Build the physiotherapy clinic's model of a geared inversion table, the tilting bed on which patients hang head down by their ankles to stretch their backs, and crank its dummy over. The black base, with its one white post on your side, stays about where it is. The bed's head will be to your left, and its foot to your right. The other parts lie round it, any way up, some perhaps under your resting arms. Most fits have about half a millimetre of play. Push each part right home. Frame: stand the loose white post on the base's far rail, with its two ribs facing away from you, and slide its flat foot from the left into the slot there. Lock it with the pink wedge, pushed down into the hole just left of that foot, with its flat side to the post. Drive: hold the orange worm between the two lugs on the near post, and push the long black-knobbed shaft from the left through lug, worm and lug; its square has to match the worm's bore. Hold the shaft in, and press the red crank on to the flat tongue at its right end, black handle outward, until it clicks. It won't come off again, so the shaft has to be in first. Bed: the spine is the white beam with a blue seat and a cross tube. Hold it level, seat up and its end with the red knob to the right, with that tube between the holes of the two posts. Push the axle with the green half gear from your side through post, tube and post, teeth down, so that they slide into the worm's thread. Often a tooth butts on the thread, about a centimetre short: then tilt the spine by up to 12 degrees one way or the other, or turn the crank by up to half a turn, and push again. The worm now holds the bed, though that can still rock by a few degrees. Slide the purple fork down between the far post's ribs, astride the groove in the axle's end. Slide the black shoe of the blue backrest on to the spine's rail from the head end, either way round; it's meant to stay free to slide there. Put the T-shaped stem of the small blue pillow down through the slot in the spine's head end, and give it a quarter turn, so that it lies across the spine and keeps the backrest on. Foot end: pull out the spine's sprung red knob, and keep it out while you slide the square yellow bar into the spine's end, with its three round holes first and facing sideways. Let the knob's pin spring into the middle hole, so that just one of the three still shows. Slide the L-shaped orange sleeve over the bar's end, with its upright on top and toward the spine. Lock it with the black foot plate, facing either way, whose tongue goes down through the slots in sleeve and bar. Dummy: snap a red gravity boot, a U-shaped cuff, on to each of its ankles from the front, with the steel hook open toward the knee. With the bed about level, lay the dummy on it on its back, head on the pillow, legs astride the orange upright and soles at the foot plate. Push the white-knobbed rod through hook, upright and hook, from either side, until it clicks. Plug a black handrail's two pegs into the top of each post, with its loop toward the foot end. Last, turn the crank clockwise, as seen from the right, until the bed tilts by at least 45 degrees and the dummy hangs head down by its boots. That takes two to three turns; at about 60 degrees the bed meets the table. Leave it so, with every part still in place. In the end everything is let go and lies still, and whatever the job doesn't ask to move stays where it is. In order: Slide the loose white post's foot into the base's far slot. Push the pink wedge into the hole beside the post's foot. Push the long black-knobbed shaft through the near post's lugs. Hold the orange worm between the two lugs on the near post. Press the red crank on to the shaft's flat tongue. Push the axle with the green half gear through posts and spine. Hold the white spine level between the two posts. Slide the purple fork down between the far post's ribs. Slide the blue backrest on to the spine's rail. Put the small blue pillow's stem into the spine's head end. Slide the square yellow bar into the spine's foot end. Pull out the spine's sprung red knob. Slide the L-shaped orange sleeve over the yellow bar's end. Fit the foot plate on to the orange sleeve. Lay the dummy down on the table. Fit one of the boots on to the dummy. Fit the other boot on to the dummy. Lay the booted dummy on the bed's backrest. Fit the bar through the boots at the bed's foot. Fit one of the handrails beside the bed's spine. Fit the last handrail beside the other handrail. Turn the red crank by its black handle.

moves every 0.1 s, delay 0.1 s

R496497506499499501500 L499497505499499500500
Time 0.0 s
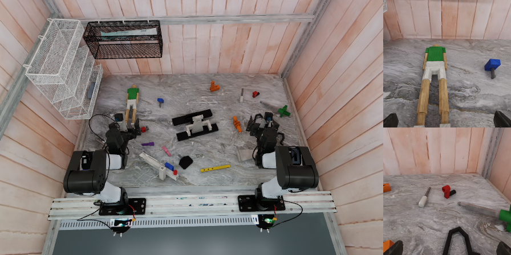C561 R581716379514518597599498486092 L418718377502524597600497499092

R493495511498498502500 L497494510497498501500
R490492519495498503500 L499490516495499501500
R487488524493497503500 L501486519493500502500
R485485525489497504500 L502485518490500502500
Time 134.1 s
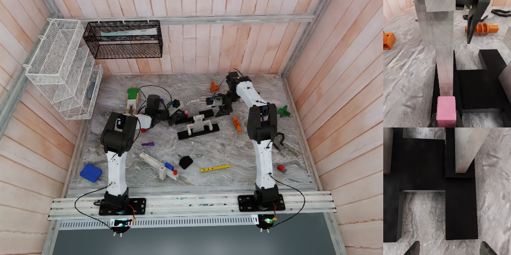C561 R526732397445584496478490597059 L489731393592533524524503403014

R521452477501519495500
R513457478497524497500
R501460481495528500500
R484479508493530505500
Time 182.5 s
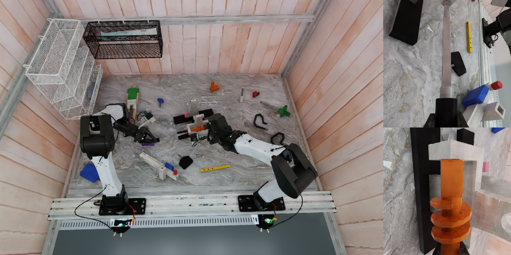C561 R514721368466569564482428567016 L453725351586545475518429432020

R498506503 L499497502
R498506502 L499497502
R498505502 L499497502
R498505502 L499497502
R498505502 L499497501
R498505502 L499496501
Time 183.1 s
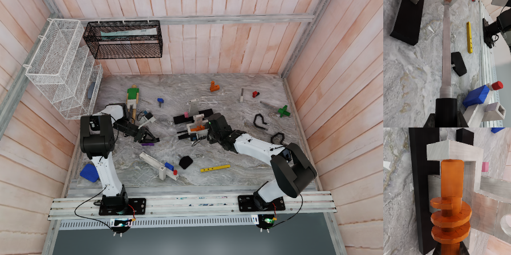C561 R514721368466569564482428567016 L453725351586546476518429432020

R498505502 L499496500
R498505502 L499497500
R498504502 L499498500
R498502502 L499498500
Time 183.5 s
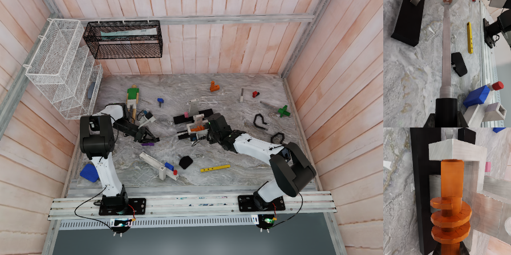C561 R514723368466569564481429568016 L453725351586546476518430431020

R499500502 L500497500
R499499501 L499497500
R499499501 L499497500
L499497500
L499497500
L499498500
L500498499
hold
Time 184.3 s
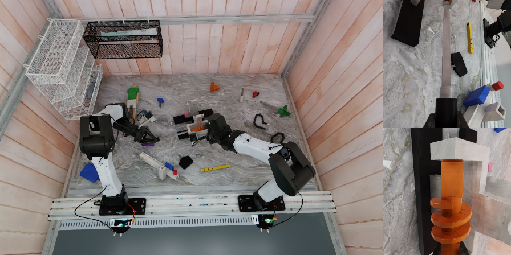C561 R514723368466569564481429567016 L453725352586546476518430431020

hold
hold
hold
hold
hold
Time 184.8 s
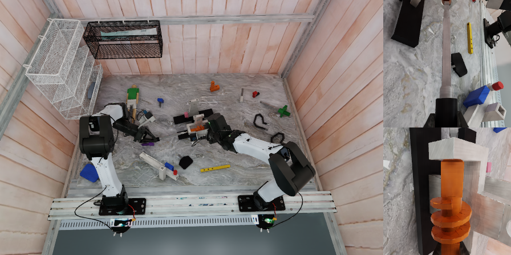C561 R514723369466569564481428567016 L453725352586546477518431430020

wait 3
L502499501
R501500500 L504499501
L505499502
L507499503
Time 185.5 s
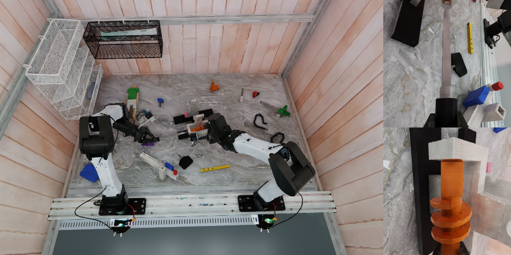C561 R514723369466569564481429567016 L453725351586546477519431430020

L509499503
L511499503
L511498504
L511498505501499499490
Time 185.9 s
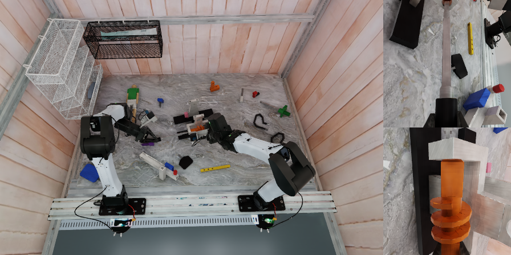C561 R514723369466569564481429567016 L455725352585547476519431431020

L509498504
L506498503
L504499502
L504499502
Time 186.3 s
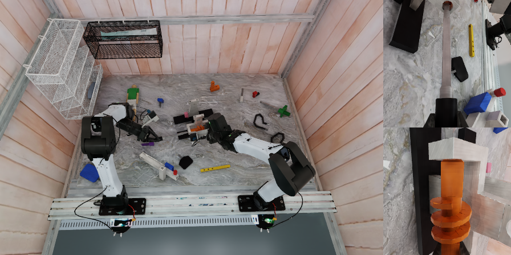C561 R514723369466569564481429567016 L457725352585548477520431430020

L504499502
L504499502
L503499502
L503499502
L503499502
L503499502
L503499502
L503499502
L503499502
L502499501
hold
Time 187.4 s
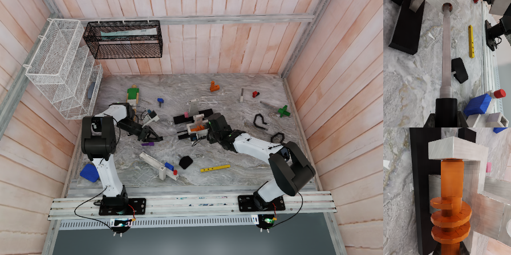C561 R514723369466569564481429567016 L457725353585547477519431430020

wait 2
L503499501
R499500500 L506499502
L508499503
L509498503
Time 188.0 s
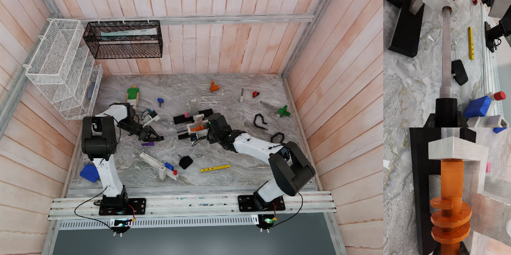C561 R514723369466569564481429567016 L459724353586546477519431430020

L510498504
L510498505
L510498505
L510498505
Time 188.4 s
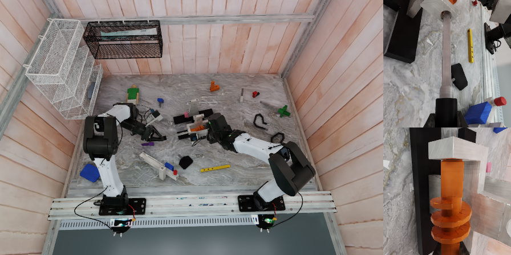C561 R514723369466569564481429567016 L461725353586546477519430431020

L508498504
L505499503
L502499502
L501499502
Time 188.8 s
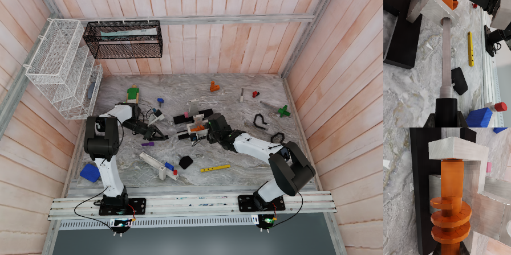C561 R514723369466569564481429567016 L464724354586546477519430431020

L500499502
L500499502
L500499502
L500499502
L500499502
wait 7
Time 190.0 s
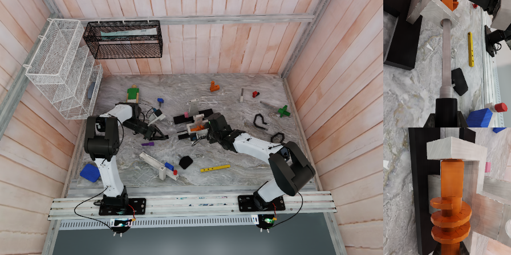C561 R514723369466569564481429567016 L464724354586546477519430431020

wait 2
L502500501
L504500501
L506500502
L507500502
L508500502
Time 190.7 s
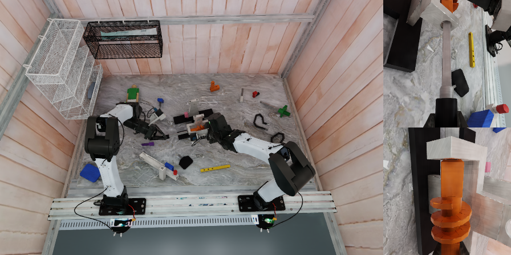C561 R514723369466569564481429567016 L465724355585547477519431430020

L508500502
L509500502
L509500502
L507500502
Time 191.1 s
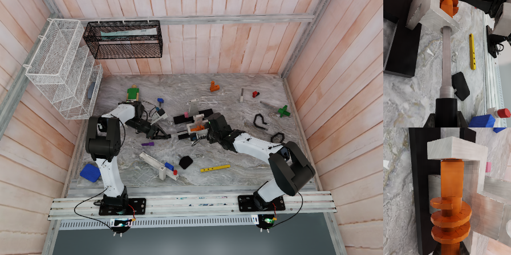C561 R514723369466569564481429567016 L467724355585547477519432429020

L504500501
L502500500
hold
hold
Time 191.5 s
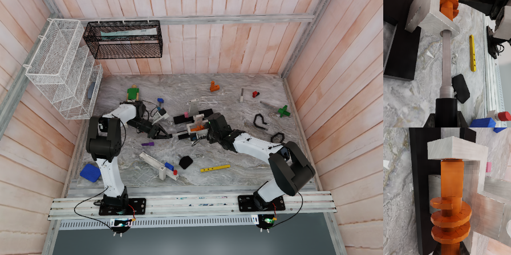C561 R514723369466569564481429567016 L468724356585547477519432430020

L505500501
L509500502
L512500503
L512500504
L513500504
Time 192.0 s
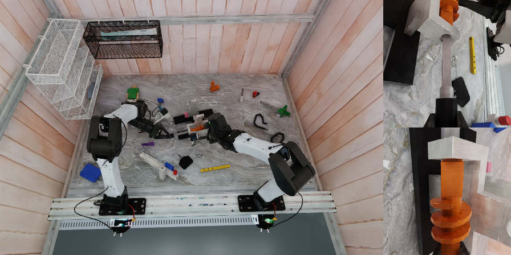C561 R514723369466569563481429568016 L471724356585547477519431430020

L513500504
L511500504
L511500504
L510501503
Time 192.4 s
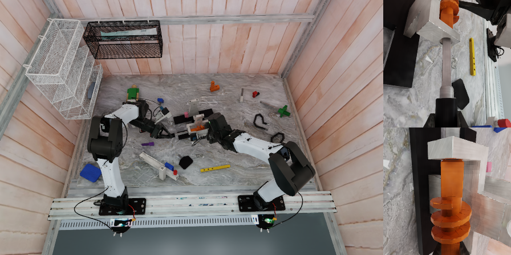C561 R514723369466569563481429568016 L471724356585547477520431431020

L510501503
L510501503
L510501503
L510501503
L510501503
L510501503
L510501503
L510501503
L510501503
L510501503
L513501504501500498490
L517501505
L520501506
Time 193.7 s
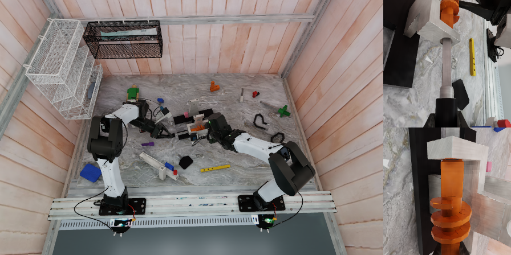C561 R514723369466569564481429568016 L472724357585547477520431431020

L522500506
R498500499 L523500507
R497499499 L525500508
R496499498 L523501507502500497490
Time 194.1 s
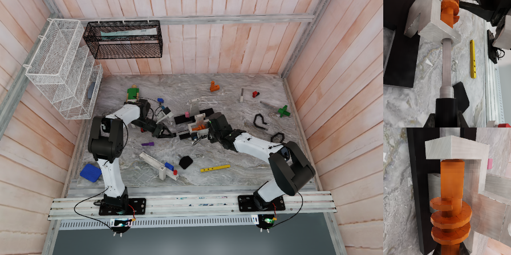C561 R516723370468570564481429568016 L473724357585548477521431431020

R494499497500498502490 L521500507502501497490
R492498497500497503490 L519500506502501497490
R491498496500497503490 L518500506502501497490
R491498496500497504490 L518500506502501497490
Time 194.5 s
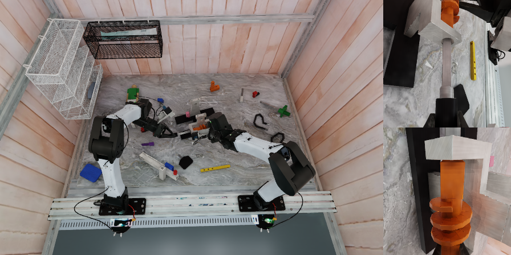C561 R517723370470570565481429568016 L475724357585548477521430432020

R491498496499497504490 L517500506502501497490
R491498496499497504490 L517500506502501497490
R490498496500497504490 L517500506502501497490
R490498496499497504490 L517500506502501497490
R490498496499497504490 L517500506502501497490
R490498496499497504490 L517500506502501497490
R490498496500497504490 L517500506503501497490
R490498496499497504490 L517501506502501497490
R491498496499497504490 L512500505502500498490
R491498496499497504490 L507500503501500499490
R499502498499499500490 L503499502
R508505500499502496490 L499499500500499500490
R507505500499502496490
R507505500499502496490
R506505499499501496514
R506505499499501496512
R506505499499501496511
R506505499499501496500
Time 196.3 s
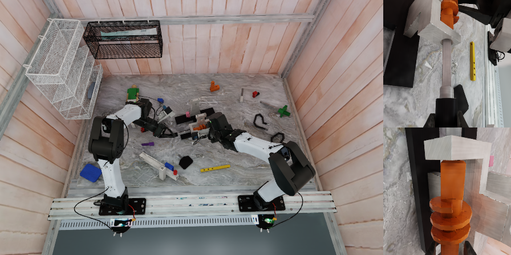C561 R517723370470570565481429568027 L475724357585548478522430432020

R506505499499501496500
R506505499499501497500
R506501494498501497500
R506497490498500497500
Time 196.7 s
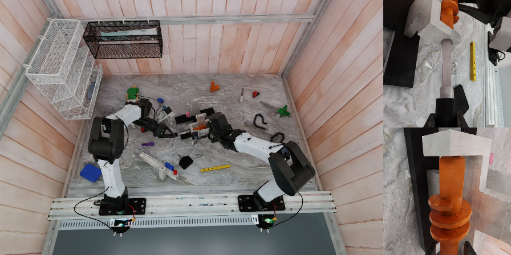C561 R517723371472570566481429567027 L475724357585548478522430432020

R509491484498500497500
R511483481
R512480481
R513484481
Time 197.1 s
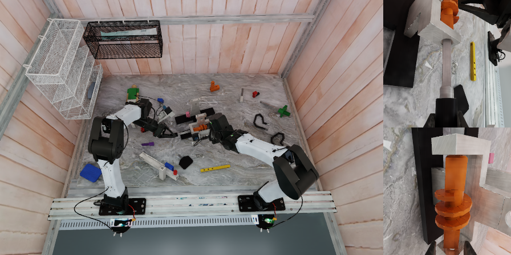C561 R519720368473570566479429567027 L475724357585548478522430432020

R506493485498500500500
R500498489498499502500
R499501492498499502500
R500502493498499502500
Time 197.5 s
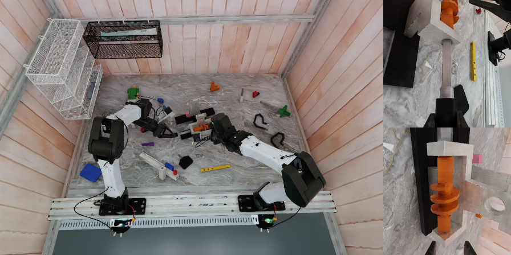C561 R519716365471569567480428566027 L475724357585548478522430432020

R502502494
R502502494
R502502494
R502502494
R502502494
R502502495
R502501497
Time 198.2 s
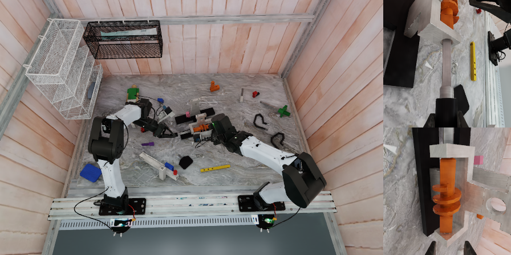C561 R519716364470569566480428566027 L475724357585548478522431431020

R501501498
R501501499
R502501499
R502502499
R502501499
R502501499
R502501499
R502501499
R502501499
R502502499
R502502499
R501502499 L501501500500499499490
L501501499501499498490
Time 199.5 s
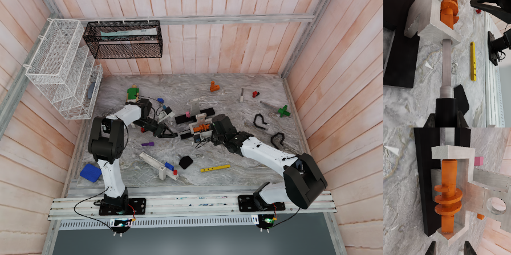C561 R519716364470569566480428567027 L475724357585548478522431431020

L501501499
L500501498501498499490
L500500497500497499490
L502499497
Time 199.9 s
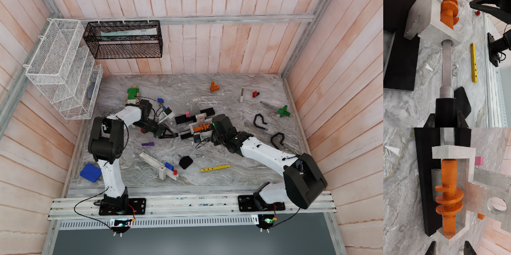C561 R519716364470569565481428567027 L476725357587546480520431430020

L504497499
L505497501
L506497501
L506497500
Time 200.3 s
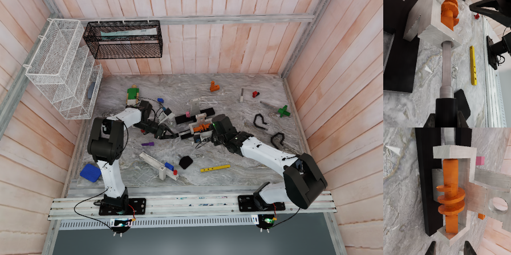C561 R519716363470569565480428567027 L476725357588544481520430431020

L506497501
L504497500
L502497500
L501497499
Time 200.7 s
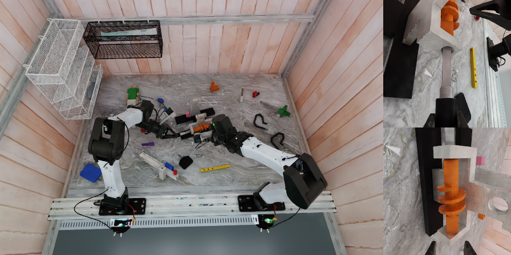C561 R519716363470569565480428567027 L478725357588544481520430431020

L501498499
L500498499
L500498499
L500498499
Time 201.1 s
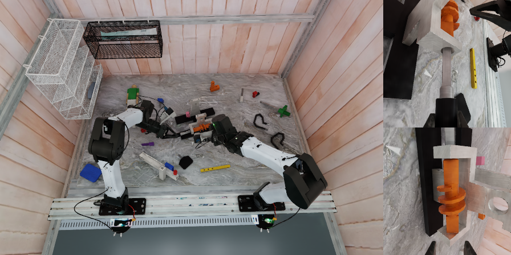C561 R519716363470569565480428567027 L478725358588544481520430432020

L500498499
L500498499
L500498499
L500498499
L499498499
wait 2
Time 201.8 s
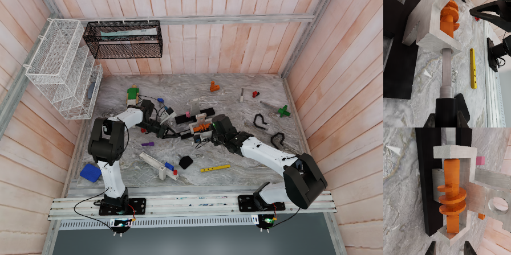C561 R519716363470569565480428567027 L478724357587545481521430432020

hold
hold
L502500500501501501490
L504500501
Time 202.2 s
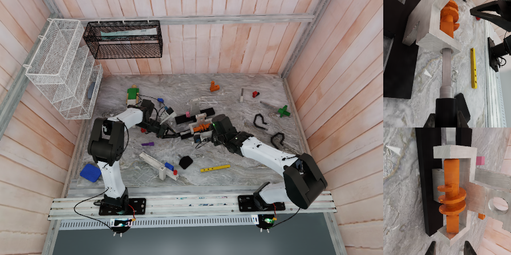C561 R519716363470569565480428567027 L478724357587546482522431431020

L506500502
L506500503
L507500504
L508500504500502501490
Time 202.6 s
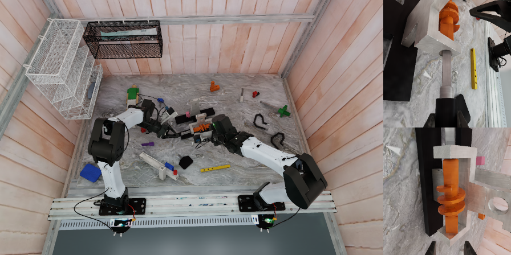C561 R519716363470569565480428567027 L479724358587546481522431431020

L509500504
L509500504
L507501503
L506501503
